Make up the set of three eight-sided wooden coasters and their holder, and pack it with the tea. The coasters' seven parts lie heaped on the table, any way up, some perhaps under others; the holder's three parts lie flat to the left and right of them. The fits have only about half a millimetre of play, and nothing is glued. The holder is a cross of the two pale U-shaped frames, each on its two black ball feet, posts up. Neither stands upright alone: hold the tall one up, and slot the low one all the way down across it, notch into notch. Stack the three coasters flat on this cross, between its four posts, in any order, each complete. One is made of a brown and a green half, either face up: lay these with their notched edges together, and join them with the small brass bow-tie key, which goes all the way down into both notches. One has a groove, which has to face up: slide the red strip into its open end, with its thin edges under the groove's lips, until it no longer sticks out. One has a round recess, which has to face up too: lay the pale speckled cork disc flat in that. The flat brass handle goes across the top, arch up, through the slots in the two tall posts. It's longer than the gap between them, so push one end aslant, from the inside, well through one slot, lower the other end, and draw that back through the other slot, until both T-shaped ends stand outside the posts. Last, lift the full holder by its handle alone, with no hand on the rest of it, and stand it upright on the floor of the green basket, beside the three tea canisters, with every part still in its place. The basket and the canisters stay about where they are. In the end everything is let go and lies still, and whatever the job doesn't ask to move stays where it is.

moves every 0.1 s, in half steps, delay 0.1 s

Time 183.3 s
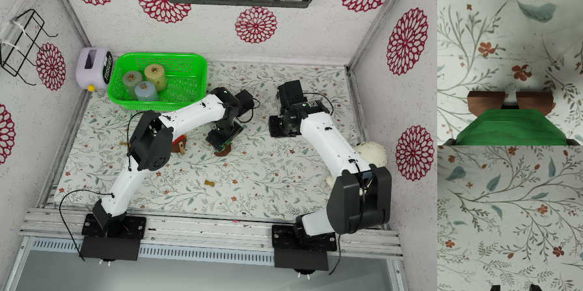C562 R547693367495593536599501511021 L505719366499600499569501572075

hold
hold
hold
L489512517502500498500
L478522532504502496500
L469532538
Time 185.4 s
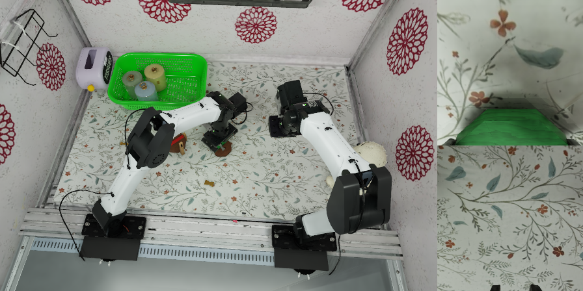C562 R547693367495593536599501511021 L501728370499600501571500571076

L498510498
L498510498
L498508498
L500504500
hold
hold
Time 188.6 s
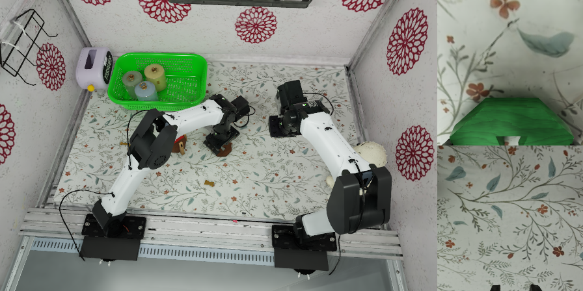C562 R547693367495593536599501511021 L503729368499600500570501571076

L500498502500500500508
hold
hold
hold
hold
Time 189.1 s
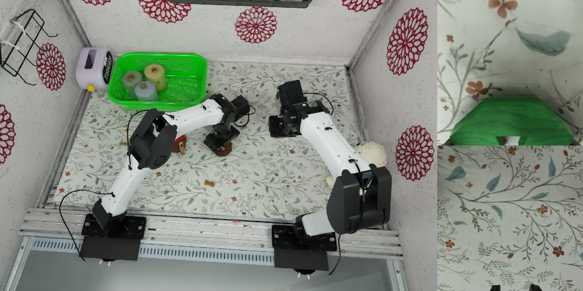C562 R547693367495593536599501511021 L503729369499600500570501571076

L498502500500500500518
L498502500500500500518
L498502500500500500511
hold
hold
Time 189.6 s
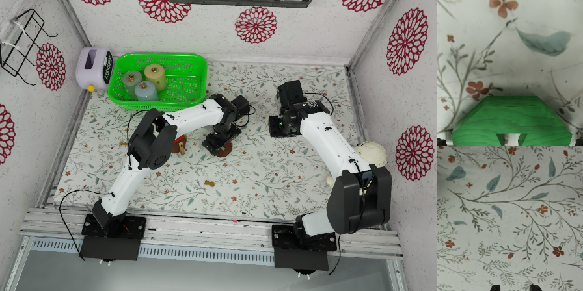C562 R547693367495593536599501511021 L503729369499600500570501571093

hold
L500502500500546500500
L500502498502590500500
L500502498502628500500
L500502498502648500500
L502498502502658500500
L502498502504664500500
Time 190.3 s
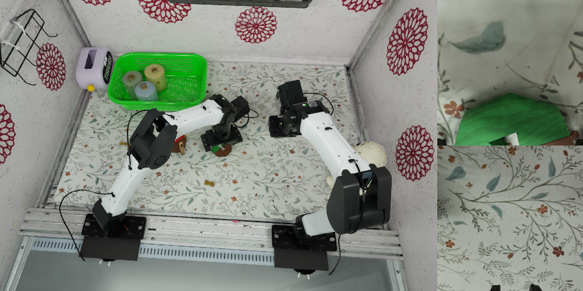C562 R547693367495593536599501511021 L501729368499600501599501514093

L502498502504666500500
L502498502504666500500
L502498502502622500500
L502498502502578500500
L502498502502542500500
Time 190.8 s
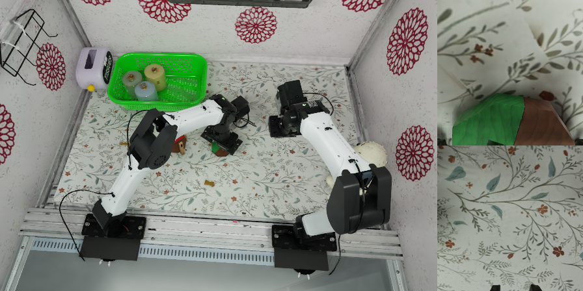C562 R547693367495593536599501511021 L500729369500600501578500437093

L502498502502522500500
L502498504502512498494
L502498502502508498494
L502498504502504498488
L502498502502502500488
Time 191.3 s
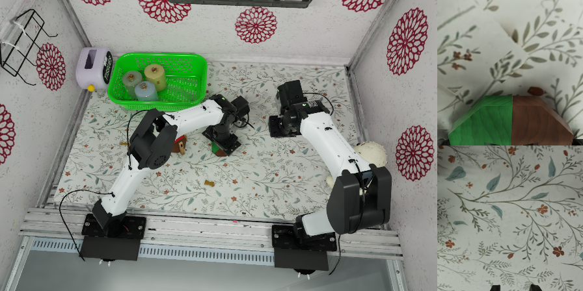C562 R547693367495593536599501511021 L500729369500600501571500430084

L502498502502500500488
L502498502502498498488
L502498502502498498488
L502498502502498498488
L500498502500498500494
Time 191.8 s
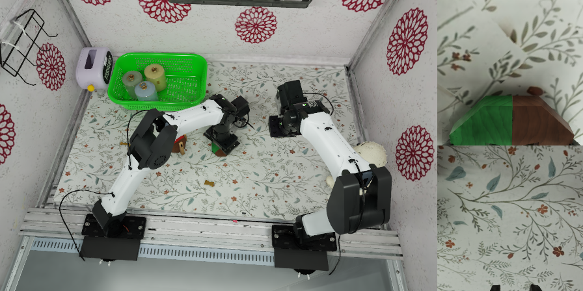C562 R547693367495593536599501511021 L500729369500600501571501429075

L500498502500498500494
L500498502500500500494
L502498502502500498504
hold
hold
L492468495498498502500
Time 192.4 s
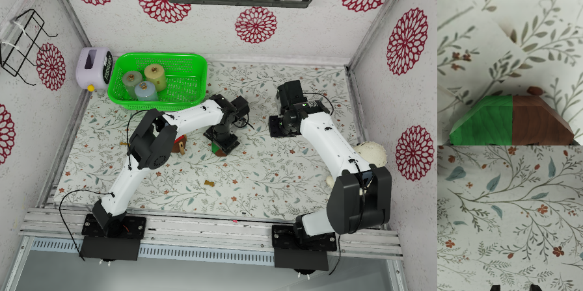C562 R547693367495593536599501511021 L500729369500600501571501429075

L481438489494496506500
L480394496496488504500
L480356501500480500500
L464352505504470496500
L438360505504464496500
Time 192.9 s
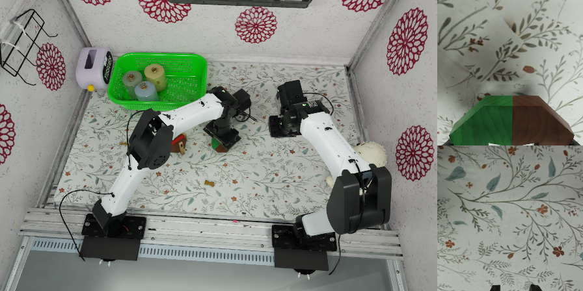C562 R547693367495593536599501511021 L500716370501600502574500433075

L410398503502460498500
L398434504500458500500
L406464497496464502500
L412480501498466502500
L416486502500468500500
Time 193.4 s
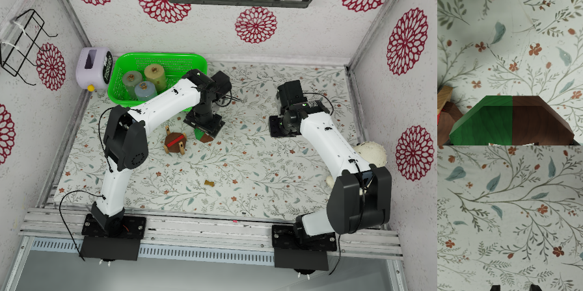C562 R547693367495593536599501511021 L483704370500600501588500452075

L412484503502466498500
L438478509504474496500
L443478512506472496500
L447482510506474496500
L440488503504472498500
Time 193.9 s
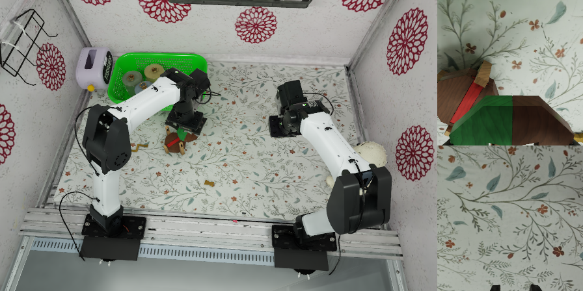C562 R547693367495593536599501511021 L469704370499600500595500468075

L448484506504474498500
L458486507506476498500
L468490506504478498500
L470494504504478498500
L474492506504480498500
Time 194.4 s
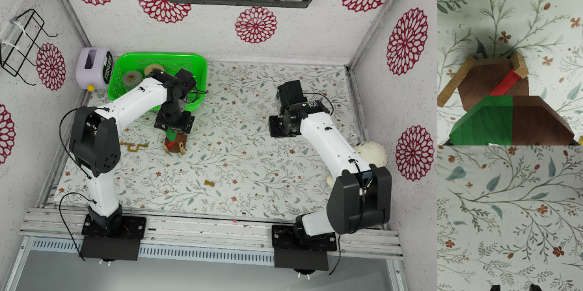C562 R547693367495593536599501511021 L461705370500600500598500481075

L480490505504484498500
L488490503504490500500
L490496501502492500500
L490500499502494500500
L490502499
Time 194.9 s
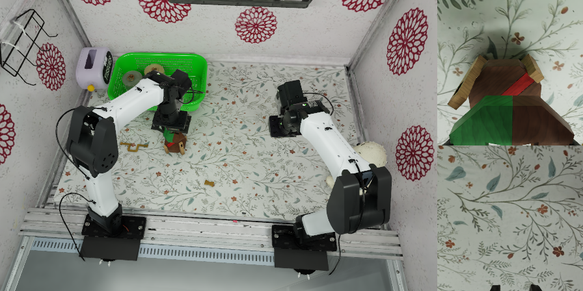C562 R547693367495593536599501511021 L459707370499600500599501487075

L492496501
L494490502
L494488502
L494488502
L494488502
L494488502
L494490502
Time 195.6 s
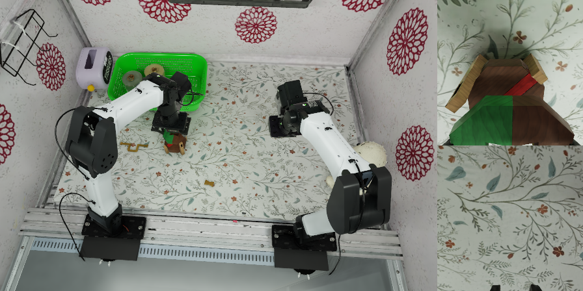C562 R547693367495593536599501511021 L459707370500600500599500487075

L494492500
L496496500
hold
hold
hold
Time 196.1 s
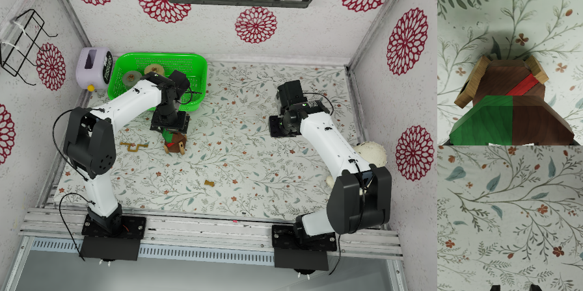C562 R547693367495593536599501511021 L458706370500600502599500489075

L498506498
L496512496
L493518492496500504500
L494522494496502506500
L498526500495502508500
L500534502493502511500
L502532502491502509500
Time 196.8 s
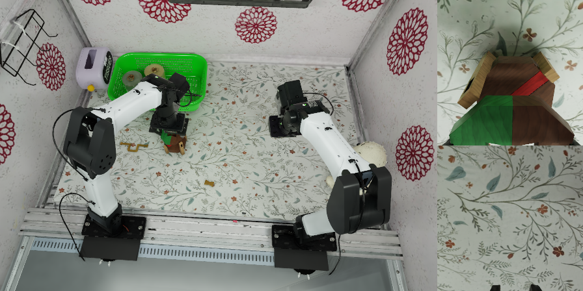C562 R547693367495593536599501511021 L456708369497600500599503489075

L504536500491502509500
L506532502494502506500
L506524502496502504500
L506528502
L504534502
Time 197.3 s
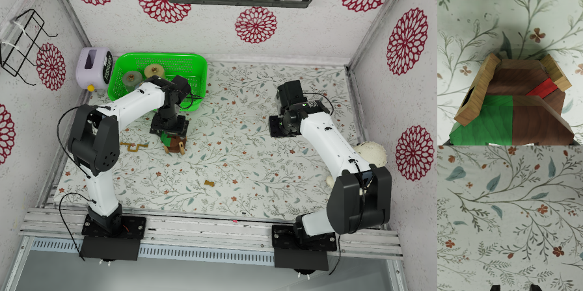C562 R547693367495593536599501511021 L456711369495600498599505489075

L504534502
L504534500494502504500
L506532500494502504500
L506532500494502504500
L504532500
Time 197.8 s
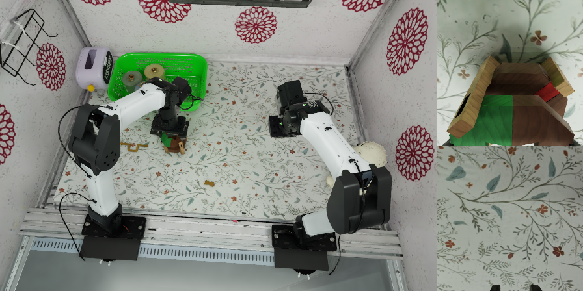C562 R547693367495593536599501511021 L456713369494600497599505489075

L504530500
L504528498
L504526498
L504524498
L504524498
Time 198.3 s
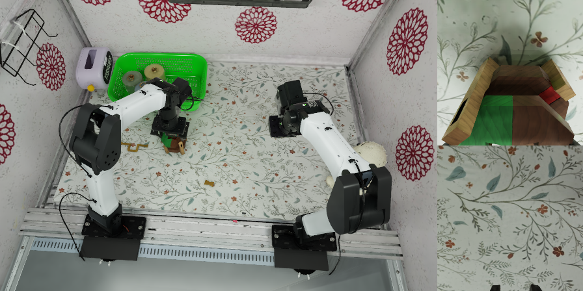C562 R547693367495593536599501511021 L456714369494600497599505489075

L504524498
L504520498
L504512498
L502504500
hold
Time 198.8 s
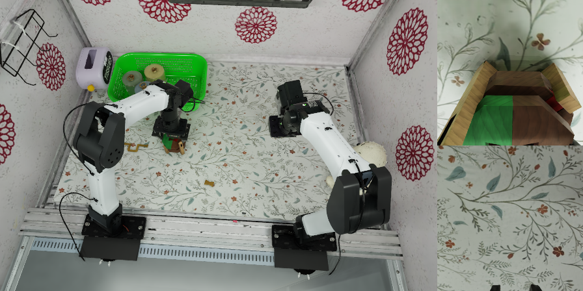C562 R547693367495593536599501511021 L456717369493600496599507488075

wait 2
L502500502502500498500
L504500506
L505500508
L505500508504500498500
L505498508
L505498508
